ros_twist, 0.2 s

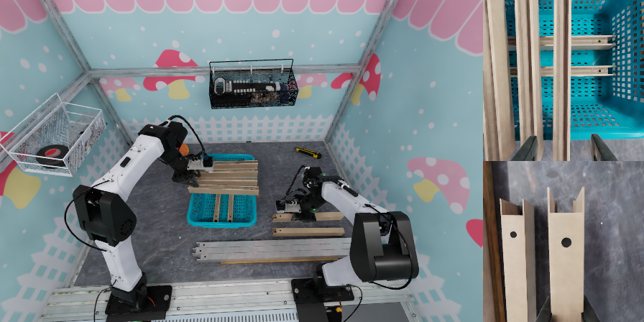R 241 -249 63, 2 32 -95, 100 -1 2, 19. L 346 125 191, -4 -42 -91, -100 6 1, 44. Camera -90 -22 795, 65 -3 -76, -4 -100 1

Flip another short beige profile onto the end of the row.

right_twist: {linear: {x: 0.000, y: -0.003, z: 0.000}, angular: {x: 0.00, y: 0.00, z: 0.00}}
right_gripper: {position: 0.000}
left_twist: {linear: {x: 0.000, y: 0.000, z: 0.000}, angular: {x: 0.00, y: 0.00, z: 0.00}}
left_gripper: {position: 0.044}
